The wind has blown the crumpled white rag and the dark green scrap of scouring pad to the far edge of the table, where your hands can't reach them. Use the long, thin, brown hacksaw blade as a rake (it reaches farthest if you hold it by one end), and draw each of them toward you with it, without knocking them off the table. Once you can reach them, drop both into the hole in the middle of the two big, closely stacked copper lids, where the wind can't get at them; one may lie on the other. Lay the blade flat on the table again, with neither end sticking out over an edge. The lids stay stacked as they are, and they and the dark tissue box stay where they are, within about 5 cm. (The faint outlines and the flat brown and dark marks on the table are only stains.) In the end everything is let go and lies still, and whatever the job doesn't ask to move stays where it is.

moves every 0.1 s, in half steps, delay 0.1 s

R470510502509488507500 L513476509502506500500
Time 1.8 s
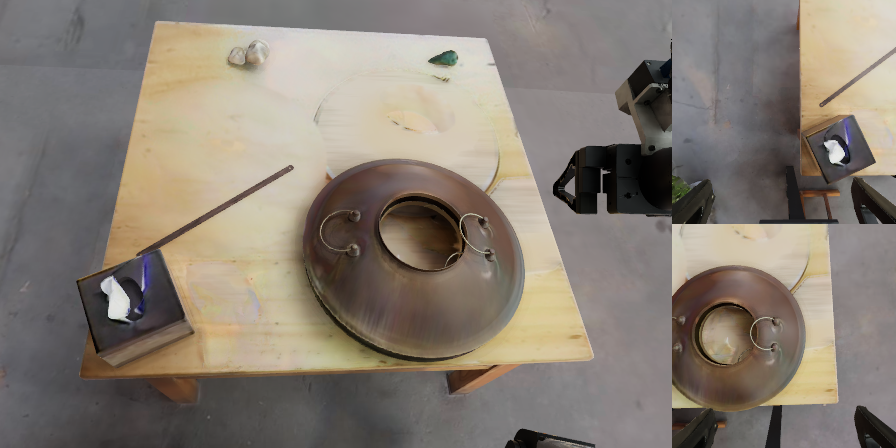C559 R582602324495587549600503506093 L411602314499586551600497508093

R442520506515476515500 L526454520504512498500
R426522505521468519494 L538474533508520497491
R421506512527466520494 L553512534510524495491
R425498517529468518500 L558548532508528493495
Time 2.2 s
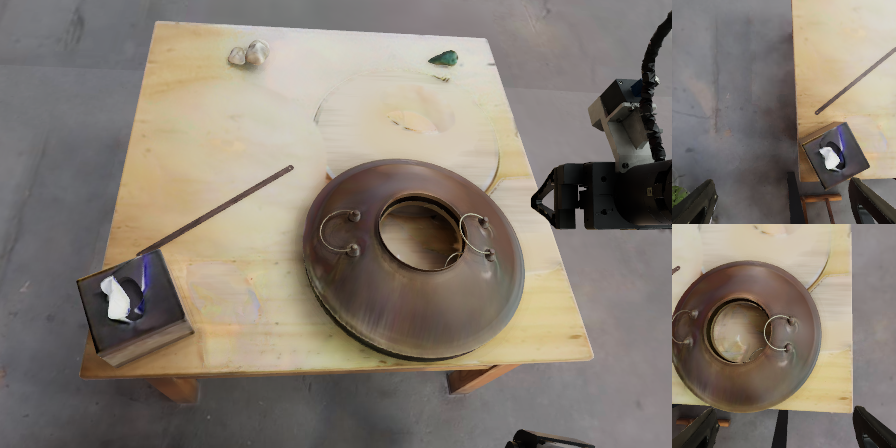C559 R575608323484584551598509516088 L414600319502585552600497501085

R427498519527468518500 L559552542514528493494
R427500517526468520500 L558538550522530494494
R427500515526468520500 L558532554526530494500
R427498513527468520494 L558528556526530494493
